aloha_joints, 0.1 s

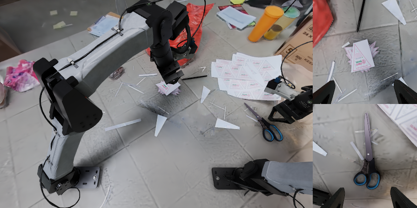R joints -35 93 67 -67 0 -62, 218 -465 91, -4 2 -100, 45 -89 -4, 70. L joints -42 137 139 -76 6 23, 375 -52 142, 14 -26 -96, -91 -41 -2, 91. Camera 51 -6 552, 42 1 -91, 0 -100 -1
[-0.732, 2.386, 2.427, -1.331, 0.103, 0.401, 0.99, -0.618, 1.620, 1.165, -1.163, 0.005, -1.085, 0.75]

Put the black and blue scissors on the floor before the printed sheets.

[-0.729, 2.418, 2.399, -1.328, 0.106, 0.396, 1.00, -0.619, 1.597, 1.194, -1.180, -0.001, -1.087, 0.76]
